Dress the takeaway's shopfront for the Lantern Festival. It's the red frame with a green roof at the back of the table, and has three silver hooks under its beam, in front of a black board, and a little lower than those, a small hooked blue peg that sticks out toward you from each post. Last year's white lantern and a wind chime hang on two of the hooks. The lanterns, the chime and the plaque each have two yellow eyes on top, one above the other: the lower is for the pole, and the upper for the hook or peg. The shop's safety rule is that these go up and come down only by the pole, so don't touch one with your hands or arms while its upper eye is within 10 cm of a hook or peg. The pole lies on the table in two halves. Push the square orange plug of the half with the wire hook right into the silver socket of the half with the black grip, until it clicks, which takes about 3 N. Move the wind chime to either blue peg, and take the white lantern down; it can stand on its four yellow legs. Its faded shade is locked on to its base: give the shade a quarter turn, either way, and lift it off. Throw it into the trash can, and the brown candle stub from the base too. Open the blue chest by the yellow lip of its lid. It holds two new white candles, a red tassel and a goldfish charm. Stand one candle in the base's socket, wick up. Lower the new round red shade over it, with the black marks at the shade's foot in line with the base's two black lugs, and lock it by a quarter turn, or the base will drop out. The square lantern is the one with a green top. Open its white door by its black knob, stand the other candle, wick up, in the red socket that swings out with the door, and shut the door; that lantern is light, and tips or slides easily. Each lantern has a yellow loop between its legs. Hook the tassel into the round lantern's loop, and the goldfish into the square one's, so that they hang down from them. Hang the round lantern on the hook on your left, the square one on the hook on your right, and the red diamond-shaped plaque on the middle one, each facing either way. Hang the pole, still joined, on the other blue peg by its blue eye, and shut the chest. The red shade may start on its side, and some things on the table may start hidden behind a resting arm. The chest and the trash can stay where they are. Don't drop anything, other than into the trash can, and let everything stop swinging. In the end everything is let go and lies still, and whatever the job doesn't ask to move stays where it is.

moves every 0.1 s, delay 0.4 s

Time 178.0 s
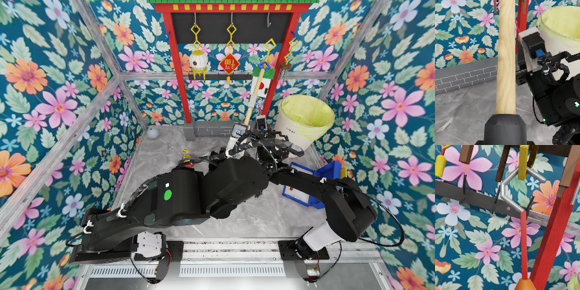C551 R549610380499468595595470491018 L516583316532532589594499467024

hold
hold
hold
hold
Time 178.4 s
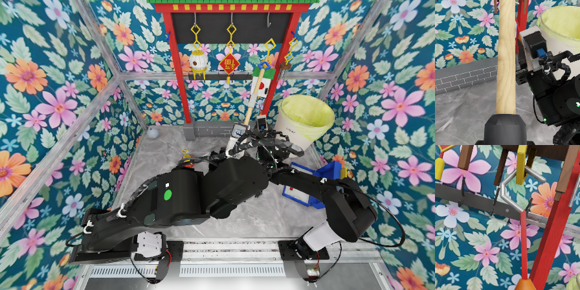C551 R549609380499467594595470490018 L516583316532532589594499467024

R500500500499500500528
R500501500499500500528
R500501500499500500524
R499502501
R499503502
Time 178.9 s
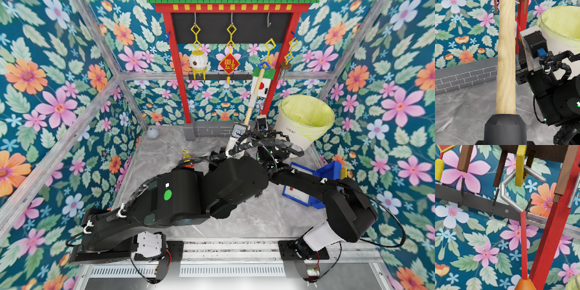C551 R549609380499467594595470490019 L516583316532532589594499467024

R499503502
R499503502
R499502501
R499502501
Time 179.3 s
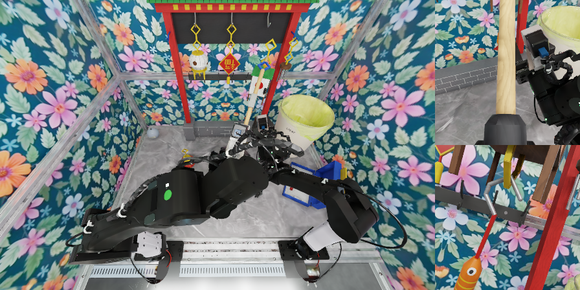C551 R550608380499466594595470490044 L516583316532532589594499467024

hold
hold
hold
hold
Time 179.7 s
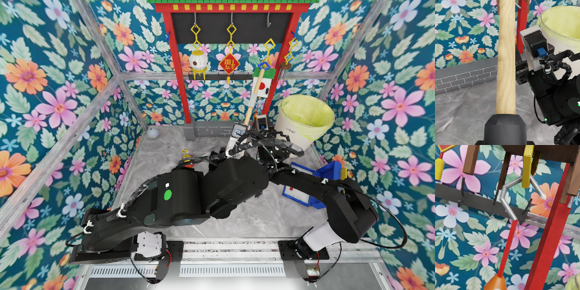C551 R549609380499467594595469490044 L516583316532532589594499467024

hold
hold
R499501492
R499502483501501501500
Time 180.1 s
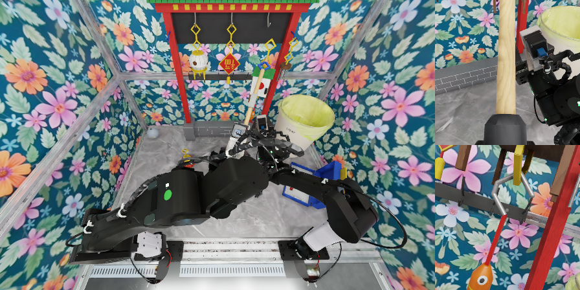C551 R549609380499467594595469490044 L516583316532532589594499467024

R499509472
R500512464500500501500
R504522465494501502500
R509529470487502502500
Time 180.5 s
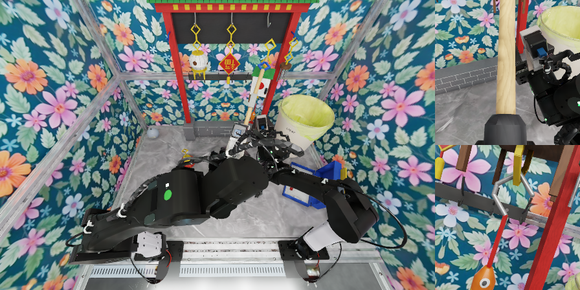C551 R550609380499468595595469490044 L516583316532532589594499467024

R522542469476507507500 L502498502500501500490
R532558468465511511500 L503497504500503500490
R541565463458514515500 L502495510500506500490
R547571460454516516500 L502493515500508500490
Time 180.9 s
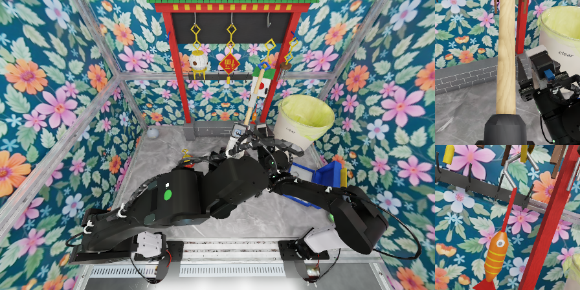C551 R550615370499472596595469492045 L516583316532532589594499467024

R546578455450515515500 L500491521500511499490
R545579452446515513500 L497489524501513499490
R544576449445514514500 L493486531501514498490
R543572446445513515500 L491482535502514497490
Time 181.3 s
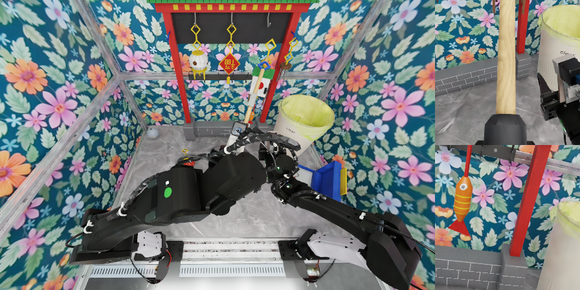C551 R560623360509499600597480491045 L516583318532533589594500466024

R540568444447512516500 L494480536502512496490
R535562444449510518500 L499478533502510495490
R532556447451510518500 L509476526503509494490
R530553450452509519500 L515478522503507495490
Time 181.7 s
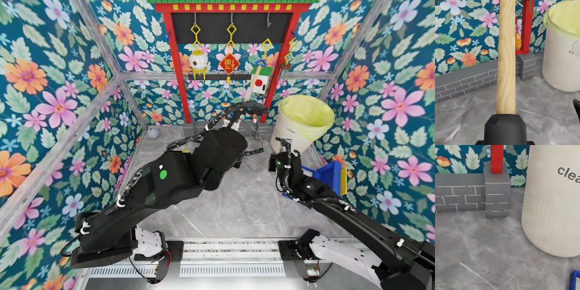C551 R573639349519544588598489484045 L511584330534535587593503463024

R529552453453508519500 L516484515503507496490
R529549454454508519500 L513485510503506496490
R527544458459507517500 L508488503502505497490
R525539463463507516500 L507486499503505496490
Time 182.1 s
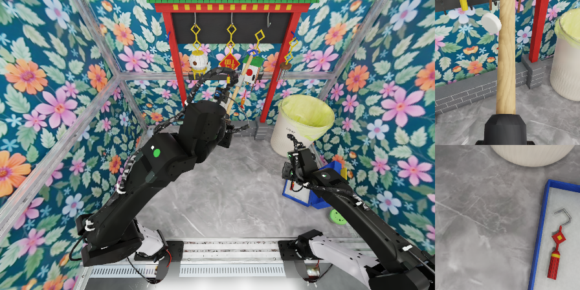C551 R588655337520580556596496471045 L507580342536535587592501462024

R517528472473505512505 L506486498503504496490
R512519481481503509505 L505488498503504496490
R503508489489500506500 L505488498502504496490
R499503492493499504500 L505488498502504496490
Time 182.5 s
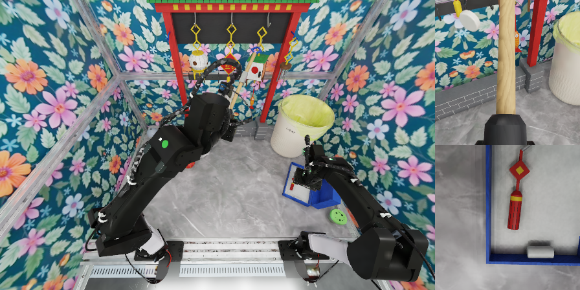C551 R602670326511598513590496456045 L509579346537535586592501460024

R497501493495498503500 L504488498503504496490
R496502492495498503500 L503492499502503497490
R497502492495498502500 L503495500
R497502492495498502500 L501497500
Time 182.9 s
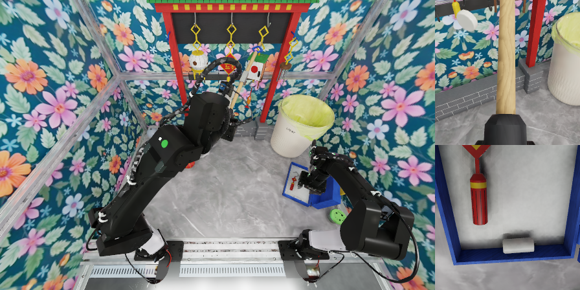C551 R608676323505600497587494451049 L510579346538535586591501459024

R497502494495499502500 L500497500
R498501496497499502500 L499498500
R499500498
hold
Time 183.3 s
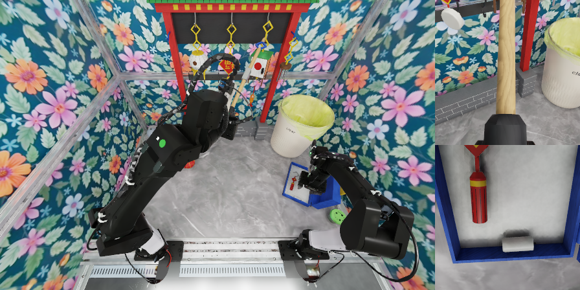C551 R607676322504600496588494452049 L511577345541533585590499457024

L498501500
L498500499
L498498499
L497498499
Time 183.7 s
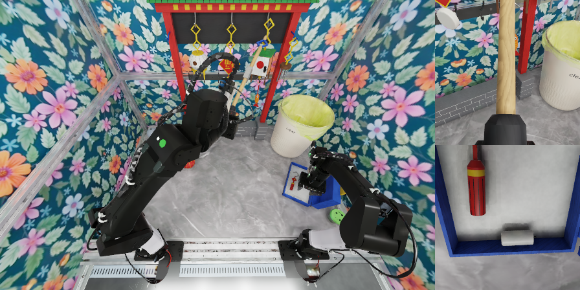C551 R607676321503600492588494453049 L511576346542532585590499456024

L498498499
L498498499
L498499499
hold
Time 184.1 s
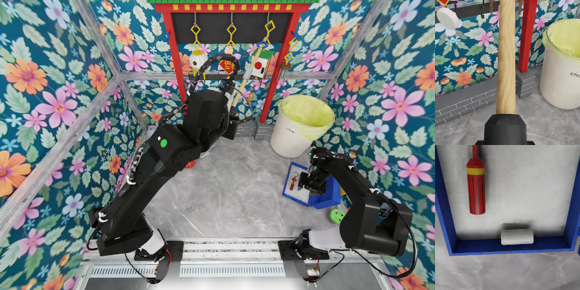C551 R607676321502600492588494453049 L511577346542532585590499456024

hold
hold
hold
hold
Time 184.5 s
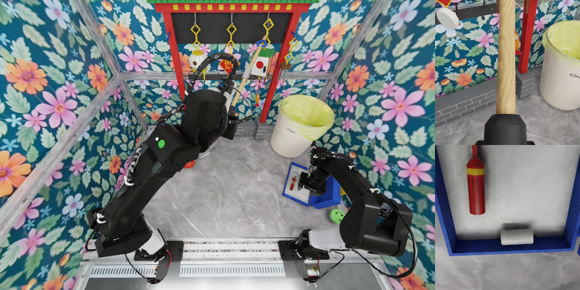C551 R607676321502600492588494453049 L511576345542532585590499456024

hold
hold
hold
hold
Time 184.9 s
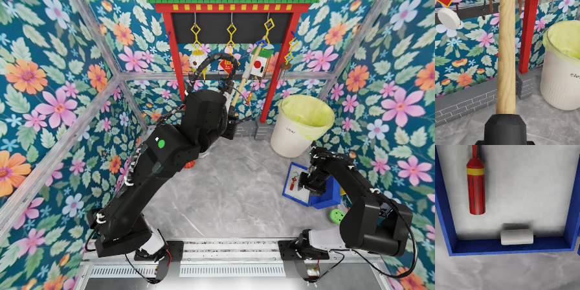C551 R607676321502600492588494453049 L511576345542532585590499456024

hold
hold
hold
hold
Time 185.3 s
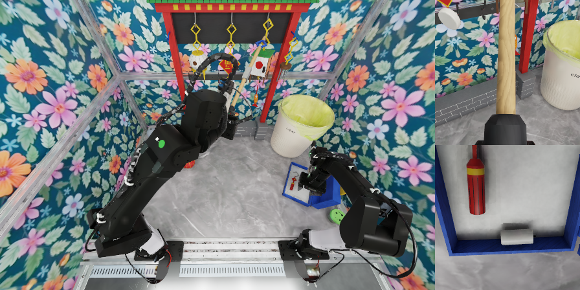C551 R607676321502600492588494453049 L511576345541532585590499457024

hold
hold
hold
hold
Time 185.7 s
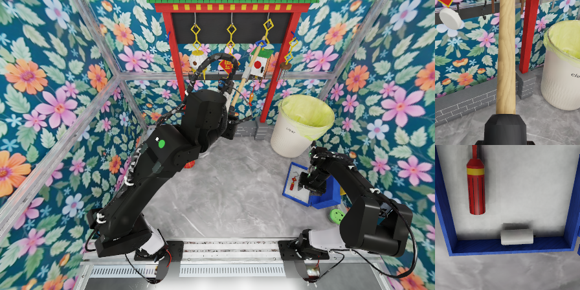C551 R607676321502600492588494453049 L510576345541532585590499457024

hold
hold
hold
hold
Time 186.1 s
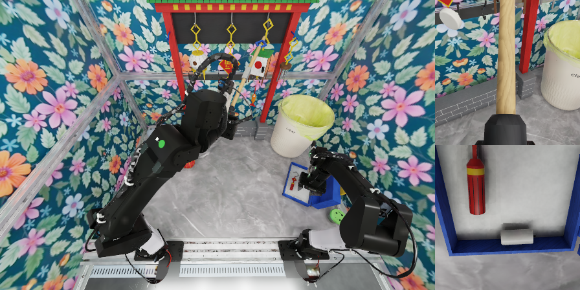C551 R607676321502600492588494453049 L510576345541532585590499457024

hold
L503500503
L505499506
L507499509500499500490
L509500512
L508504511
L508507512
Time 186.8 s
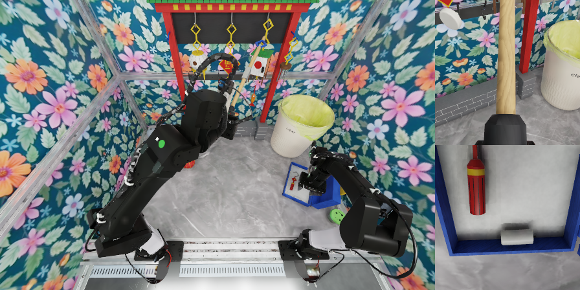C551 R607676321502600492588494453049 L510576345541532585590499457024

L507506512
L506505512499498501490
L506505512
L506506512
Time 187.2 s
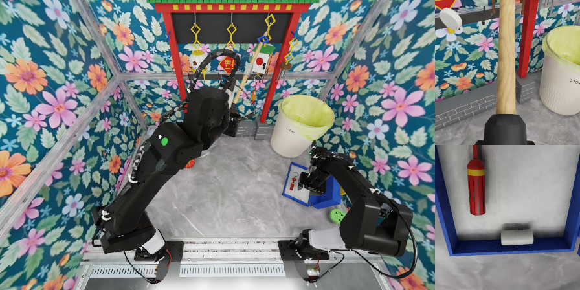C551 R607676321502600492588494453049 L512575347542530586590498457024

L505505512
L503506510
L502506507
L502507506
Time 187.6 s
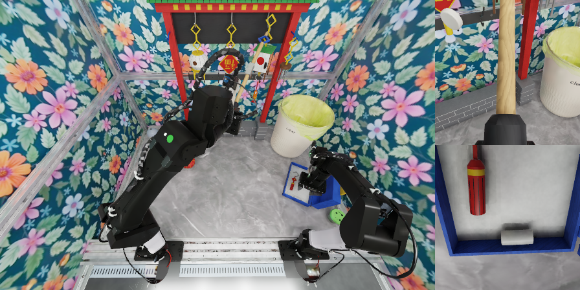C551 R607676321502600492588494453049 L514575349541530586590498457024

L501507505
L502507505
L501507505
L501506504
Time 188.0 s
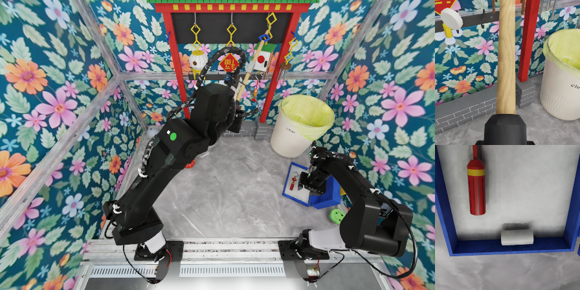C551 R607676321502600492588494453049 L515575351541530586591498458024

L501506502
L500503501
hold
L500496499
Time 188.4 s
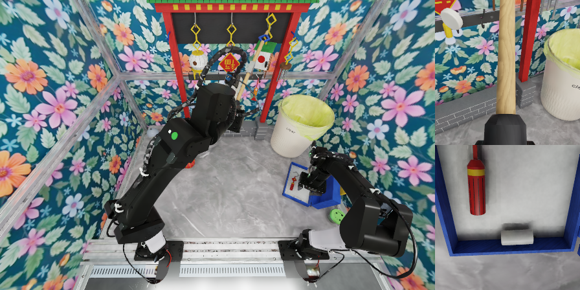C551 R607676321502600492588494453049 L515575351540530586591498458024

L500496499
L500496499
L500497499
L500497499
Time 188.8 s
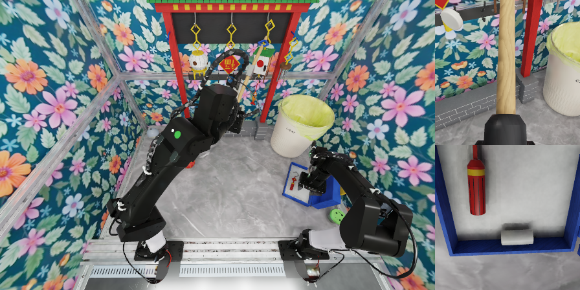C551 R607676321502600492588494453049 L515577352539533586591500459024

L500497499
L500497499
L500497499
L500499502
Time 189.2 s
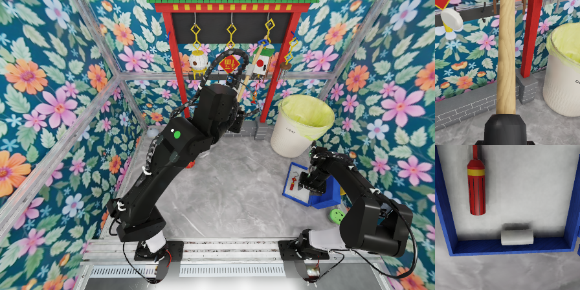C551 R607676321502600492588494453049 L515577352539532586591499459024

L500502505500499500490
L500506506
L500509507499499501490
L500511507
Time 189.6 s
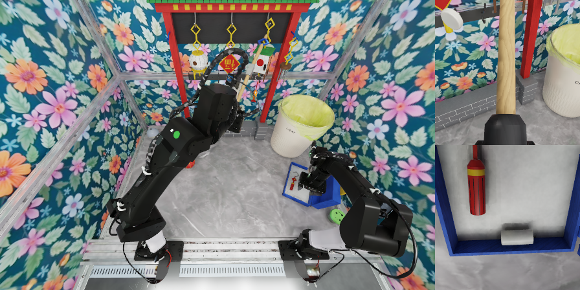C551 R607676321502600492588494453049 L515577352540532586591499459024

L498511504498499502490
L497510501498499502490
L496507499
L496506498
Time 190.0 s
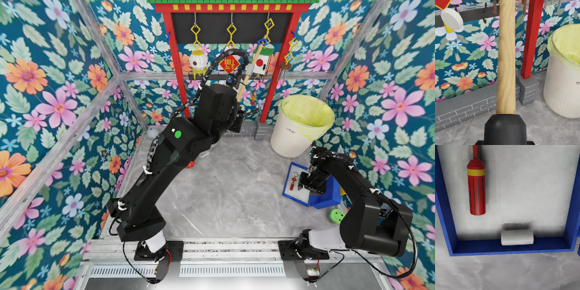C551 R607676321502600492588494453049 L515578353539532586591499459024

L496505498
L496504497
L496504497
L496504497
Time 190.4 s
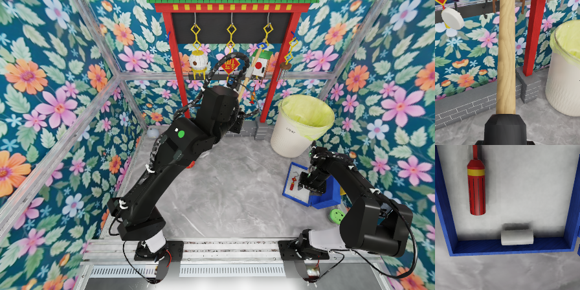C551 R607676321502600492588494453049 L515580354538533586592500460024

L496504498
L497504498
L498504499
L499504500
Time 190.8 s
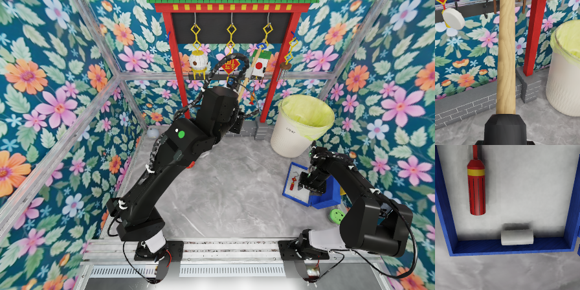C551 R607676321502600492588494453049 L515580354538534586592500460024

L500503501
L500503501
L500503501
L500503501
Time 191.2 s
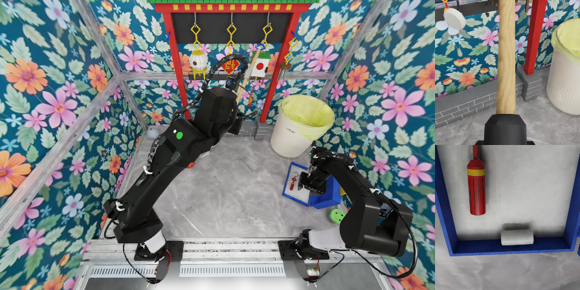C551 R607676321502600492588494453049 L514580353538534586592500460024

L500503501
L500503500
L501502500
L501502500
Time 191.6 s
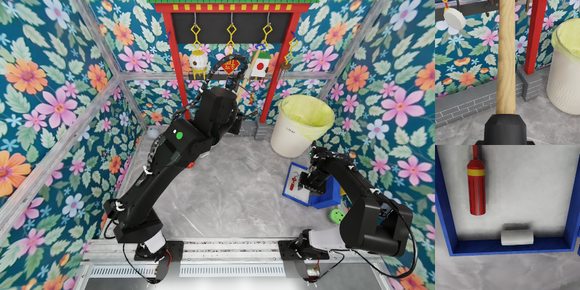C551 R607676321502600492588494453049 L514580353538534586592500460024

L501502500
L501502500
hold
hold
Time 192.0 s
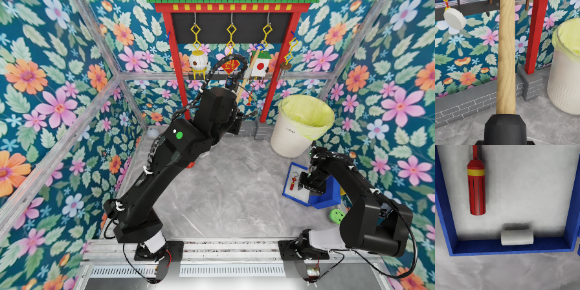C551 R607676321502600492588494453049 L514580353537534586592500460024

hold
hold
hold
hold
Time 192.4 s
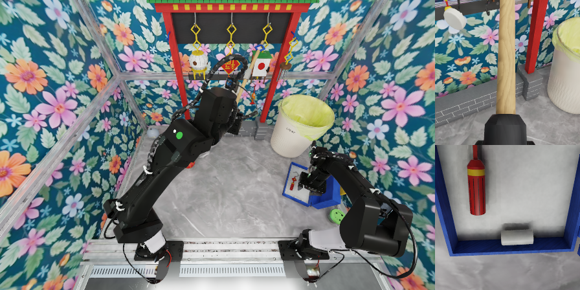C551 R607676321502600492588494453049 L514581353537534586592500460024

L501503496499501501490
L500505492498502502490
L498507489498502502490
L494507486498502502490
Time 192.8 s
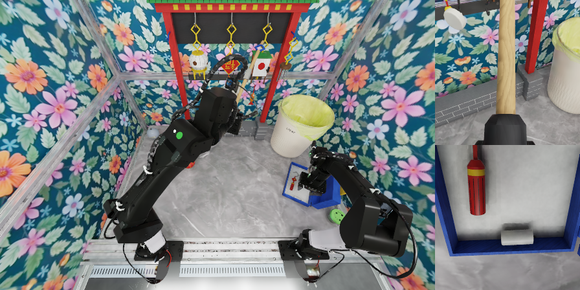C551 R607676321502600492588494453049 L514581353537534586592500460024

L491502484
L492497484500502500490
L494496486
L496497487
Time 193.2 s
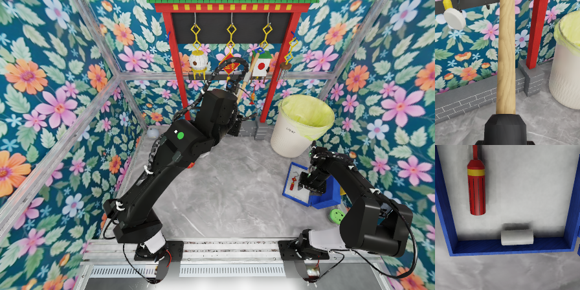C551 R607676321502600492588494453049 L514583353536537585592501460024

L496499488
L496498488500502500490
L495497488
L497496490
